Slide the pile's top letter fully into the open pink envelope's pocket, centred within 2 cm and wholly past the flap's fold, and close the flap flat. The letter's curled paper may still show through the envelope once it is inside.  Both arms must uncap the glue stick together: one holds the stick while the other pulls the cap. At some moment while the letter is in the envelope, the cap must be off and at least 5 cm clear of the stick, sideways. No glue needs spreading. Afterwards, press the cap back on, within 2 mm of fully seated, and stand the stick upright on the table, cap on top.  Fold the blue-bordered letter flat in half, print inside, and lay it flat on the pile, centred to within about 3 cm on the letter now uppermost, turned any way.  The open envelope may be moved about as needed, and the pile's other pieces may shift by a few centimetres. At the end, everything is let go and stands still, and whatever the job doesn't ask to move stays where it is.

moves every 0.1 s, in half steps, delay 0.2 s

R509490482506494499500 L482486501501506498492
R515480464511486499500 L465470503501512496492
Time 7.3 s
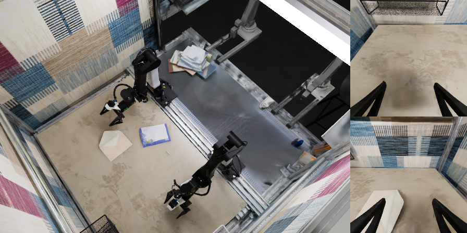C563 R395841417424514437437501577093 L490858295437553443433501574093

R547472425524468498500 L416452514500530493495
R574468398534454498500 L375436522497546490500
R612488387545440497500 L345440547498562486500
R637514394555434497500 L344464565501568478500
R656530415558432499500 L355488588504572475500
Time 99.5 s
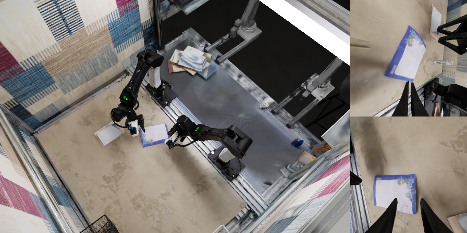C563 R446853401533580450406525478046 L485857404430568521450432553004

R499532494 L480538507505502506500
R498546493 L488528503507502508500
R497548490 L495530496504502505500
R494544488 L502532491
R494540488 L503530490
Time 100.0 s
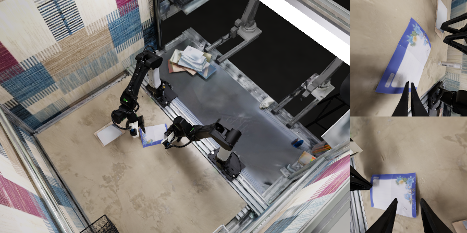C563 R446860401534581452406527479046 L481866406429567522451430552004

R493538490 L505526491
R495538491 L505524491
R495534491 L506522489
R495530491 L507524488
R495518491 L510526487
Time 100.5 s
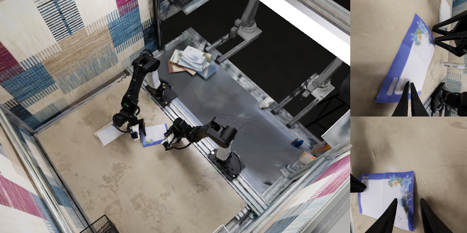C563 R446868401534580451406527478046 L480869406428566523452429552004

R495508494 L510532487
R512506501 L510528487
R527504508 L512526484
R540504513 L516528482495500494500
R547504518506504499500 L517528481495500494500
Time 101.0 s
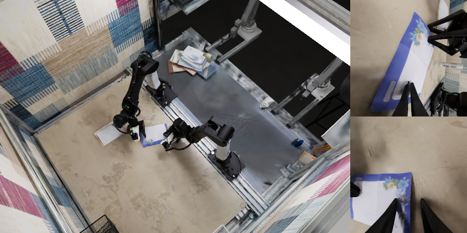C563 R448869400534579449406524476046 L479869407427564524453427550004

R533504516507506500500 L517528481495500494500
R520502513507508500500 L519528479495500491500
R511502511507506498500 L517526481495500491500
R510500513507504498500 L516526482493500490500
R509490512508502496500 L516526482492500491500
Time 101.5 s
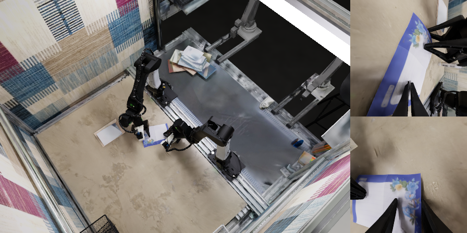C563 R452869400532579448405523477046 L479870407426562526454426549004

R506480512507502498500 L515526484492498491500
R509462512507502498500 L515524484492498491500
R510444510505502496500 L515524484492498491500
R513438510505502496500 L515524484492498491500
R513438510507502498500 L515524484492498491500
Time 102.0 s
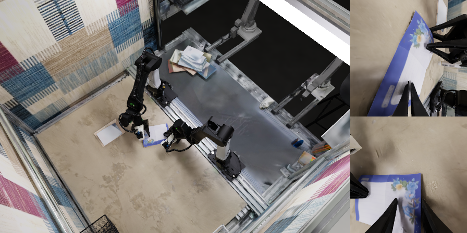C563 R452865401532580448405523477046 L479870407426562526455425549004

R496450505506502492500 L514524485492498491500
R477460500507504488500 L514524485490498490500
R466488494507504485500 L514524485490498490500
R465512493506502479500 L514524485492498491500
R482514497504498485500 L514524485492498491500
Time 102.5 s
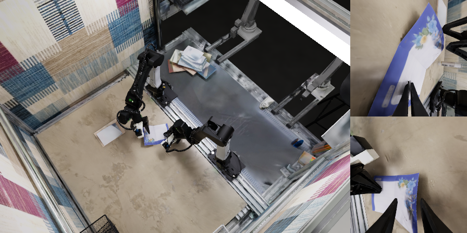C563 R450859401535580451406529480046 L479870407426562526455425549004

R494500498500496490500 L514524485492498491500
R499482492494496498500 L514524485492498491500
R497480490493496500500 L514524485492498491500
R496482492 L514524485492498491500
R496482492 L514524485492498491500
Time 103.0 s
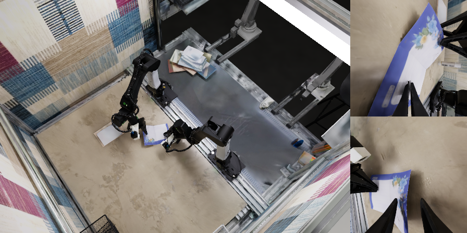C563 R449862401540579453408535480046 L479870407426562526455425549004

R495486494 L514524485492498491500
R495490496 L514524485492498491500
R498494499 L514524485492498491500
L514524485492498491500
L514524485492498491500
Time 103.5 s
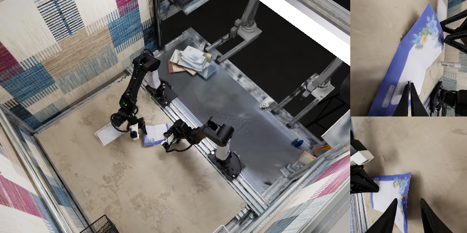C563 R448860400541578452409535479046 L479870407426562526455425549004

L514524485492498491500
R504518508501502496500 L514524485492498491500
R508538516502504491500 L514524485492498491500
R525534519502504491500 L514524485492498491500
R543528523503502492500 L514524485492498491500
R551494516504502495500 L514524485492498491500
R550460511 L514524485492498491500
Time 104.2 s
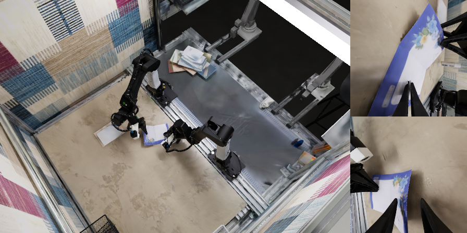C563 R450864403542577452409538480046 L479870407426562526455425549004

R548448509 L514524485492498491500
R549456518505506496500 L514524485492498491500
R553474523511506496500 L514524485492498491500
R553484526514506495500 L514524485492498491500
R556502528512506497500 L514524485492498491500
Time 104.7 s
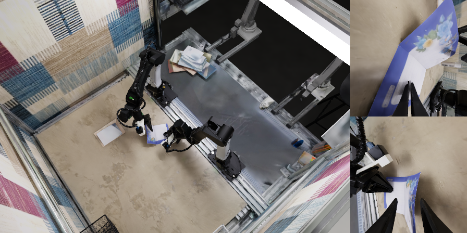C563 R460852403543574449410536476046 L479870407426562526455425549004

R560516531514508498500 L514524485492498491500
R561534529516510499500 L514524485492498491500
R557538521512510501500 L514524485492498491500
R541544512508512503500 L514524485492498491500
R528544506504514505500 L514524485492498491500
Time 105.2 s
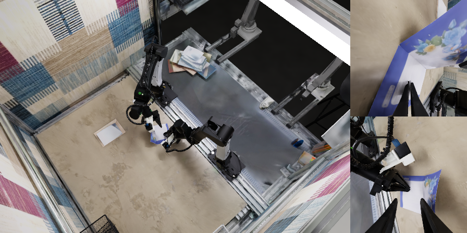C563 R475852408547575454412540475046 L479870407426562526455425549004

R507534498502514507500 L518498486492498491500
R496522492500512507500 L523472487492498491500
R489512489500512507500 L551462489492498491500
R490514493500508507500 L571454499496498495500
R498520499500508507500 L580436504
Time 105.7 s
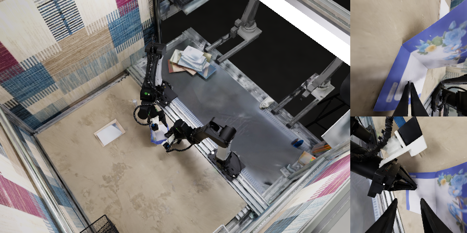C563 R479855409546576453411540479046 L485869403431569521450432554004

R507524500500506507500 L580418508508498509500
R518528503501506506500 L562404498511494511500
R522526501499506504500 L551400489511492511500
R523532500499506504500 L532414492510492507500
R523538500499508504500 L521428499508492506500
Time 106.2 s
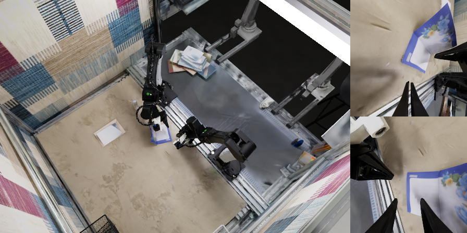C563 R482858410545577454411539479046 L501859402431569522451433556004

R516542495498508503500 L504442508510494507500
R510544493496508505500 L490442520514494511500
R502544491496508505500 L481440525519496515500
R499540489496508505500 L477436530519496517500
R495528486495508504500 L476434535521498519500
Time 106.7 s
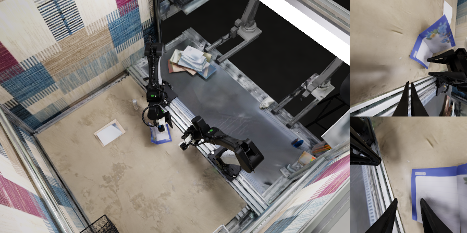C563 R487865412545577455410539479046 L507858397434573517447439559004

R494520488495506504500 L473432535523498520500
R493512490495506504500 L476440532521498516500
R494514495499504504500 L483458522516498512500
R494496498 L491478515510498507500
R496480499 L497492508
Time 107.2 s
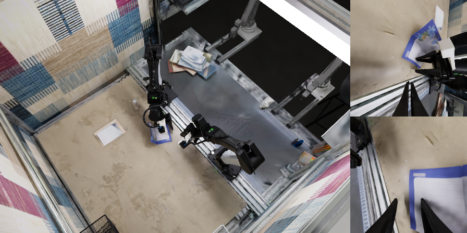C563 R487868411544576452410539479046 L504851400430568521450432553004

R493452500 L498496503
R494428495
R494444495
R493476502505504504500
R494508511510504503500
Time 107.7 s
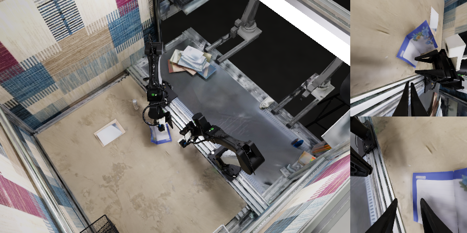C563 R487857409544574449410538478046 L503850401428566522451429551004

R494512508508504503500
R494506501505504504500
R494504498
R495504496
R496502495
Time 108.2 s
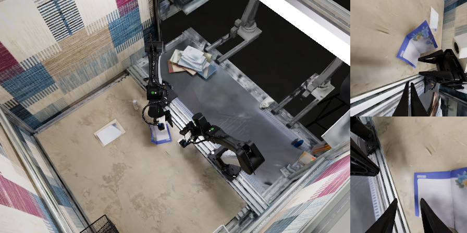C563 R487858411543577452410538481046 L503850401428566522451429551004

R498500496
R499496494
R501494496
R501496496
hold
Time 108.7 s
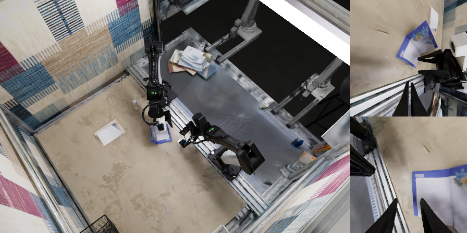C563 R486858411541578453409537482046 L503850401428566522451429551004

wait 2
R494474495 L482504501
R488450493 L462508504
R457418487 L436514511498504499500
R430404486 L416512521502508501500
R396422491501494498500 L410520532505510504500
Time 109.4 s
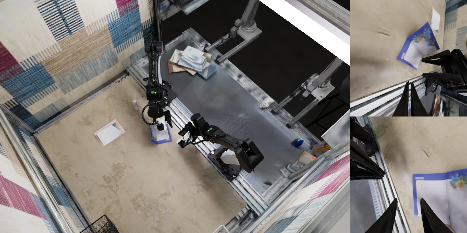C563 R482849406539577449408536483046 L498854400429568518448433552004

R387452496508488496500 L414528537508512506500
R394512507512484494500 L439534534510514507500
R407546509509480492500 L457530530510512507500
R462560516503478492500 L475522526510510510500
R503558515498480493500 L487528520508508506500
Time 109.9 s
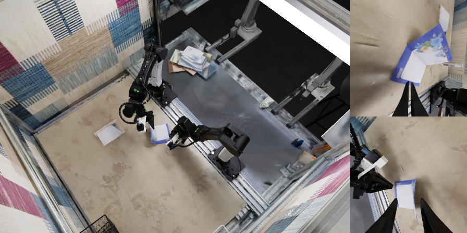C563 R455844401536579450407536489046 L486862403430569519448433553004

R535548514494482495500 L496532512506506505500
R542556514495488494500 L501534506503506502500
R540554513496492492500 L502530504503506502500
R535546510496494492500 L502526504503506500500
R528530506496496492500 L503522502
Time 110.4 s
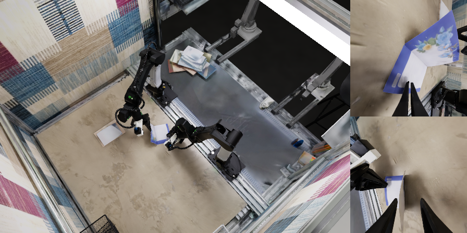C563 R457855403539579452408535482046 L484867404428567521451430552004

R521518506499498492500 L504522501
R517510508500498490500 L507524500
R517510511502498491500 L508528499
R519512515503498490500 L508530499
R519512515503498490500 L508530499
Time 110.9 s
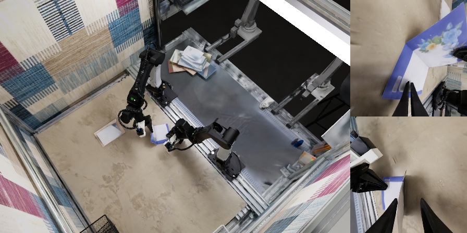C563 R457856402538578450408533481046 L484869405428566522451430552004

R517510513505498491500 L510526497
R513506510503498492500 L514526495498504496500
R508502506 L515526494498504493500
R506502505 L516526492498504493500
R504502505 L516526492496504492500
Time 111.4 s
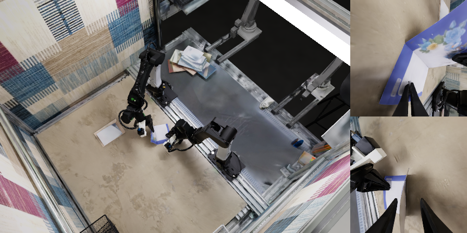C563 R459857403542577451409537480046 L483870405427564523453427550004

R502502504 L516526492496504492500
R500502503 L516526492496504492500
L516526492496504492500
L515526494495504491500
L515524494495502491500
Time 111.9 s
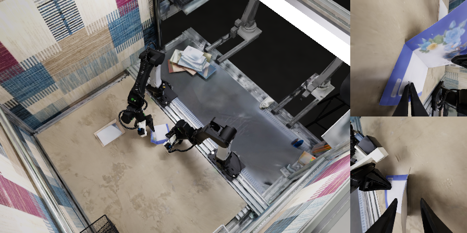C563 R460858404543577452410539481046 L482870405426562525455426550004

L515524494493502490500
L516524492493502490500
R512496501 L516524492493502490500
R524494505 L516524492493502490500
R538486509 L516524492493502490500
R542474507 L516524492493502490500
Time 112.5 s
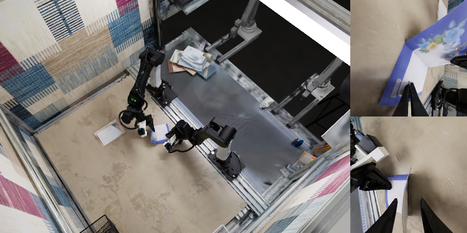C563 R462858404544577454410540480046 L482870405426562525455426550004

R539472505495504506500 L515524494493502490500
R536478505497508508500 L515524494495502491500
R534494506498508506500 L515524494495502491500
R532500504498510506500 L515524494493502490500
R528510499497510508500 L515524494493502490500
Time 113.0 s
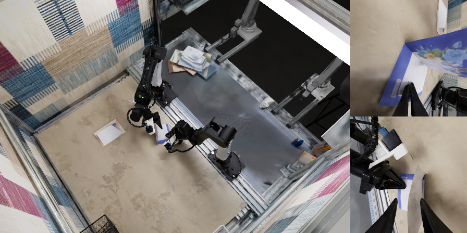C563 R474855408547576455412541477046 L482870405426562525455426550004

R524512495495510509500 L515524494495502491500
R507506488494510508500 L515524494495502491500
R492498481491512508500 L516524492493502490500
R483490477488510509500 L516524492493502490500
R485490481490508510500 L516524492493502490500
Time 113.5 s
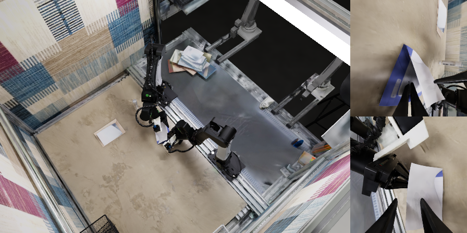C563 R481858410546577457411542480046 L482870405426562525455426550004

R485490483491506508500 L516524492493502490500
R487490485491506508500 L516524492495500491500
R488490486492504507500 L516524492495500491500
R492494491494502505500 L516524492495500491500
R495498496 L516524492495500491500
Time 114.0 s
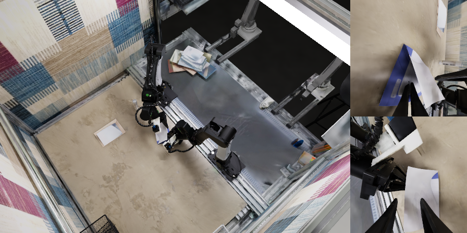C563 R479857409543577453410539481046 L482870405426562525455426550004

L516524492493500490500
L516524492493500490500
L516524492493500490500
L516524492493500490500
L520496493493500490500
L525468494493500490500
L550460493495500491500
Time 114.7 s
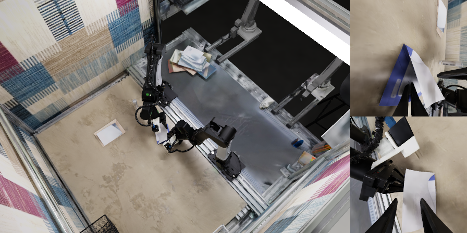C563 R479857408542577452409538481046 L482870405426562525455426550004

L566452500
R507504500 L578438500
R513508503 L584432486504494505500
R522516504 L568420474505490506500
R529520505 L556416467504486505500
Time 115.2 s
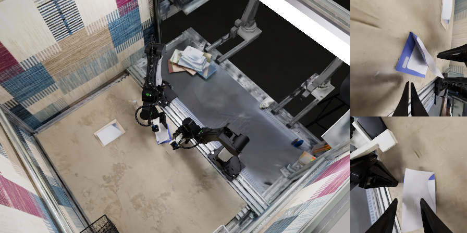C563 R479858408542577452409538480046 L498864405432569526453432556004

R532528502 L536430470502486504500
R530530498 L524440478499488504500
R523532493497506500500 L503450490502488507500
R516532489497508500500 L490452500505490509500
R507530488497508500500 L484452505510490513500
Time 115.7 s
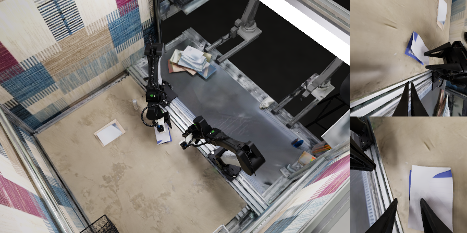C563 R487864412543577454410538478046 L508856399434571523450435558004

R503528487497506500500 L480450510512490514500
R499520484497506500500 L477446513515492517500
R500516487 L476444515515492517500
R498516496 L479450514513494515500
R499516502 L484466511510496510500
